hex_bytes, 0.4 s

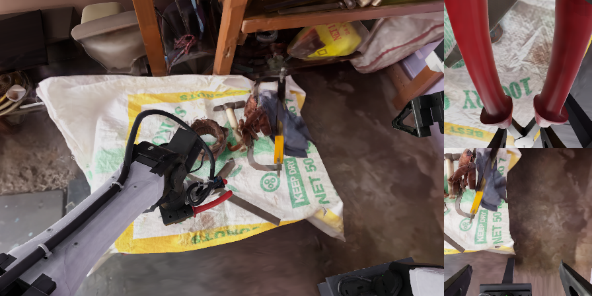R 367 373 276, -9 89 44, 98 0 18, 92. L -107 600 176, -2 100 0, 36 1 -93, 36. Camera 679, 0 87 50, 100 0 0

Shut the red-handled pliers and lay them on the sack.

8008008008008008000007817317B58177D4468F39
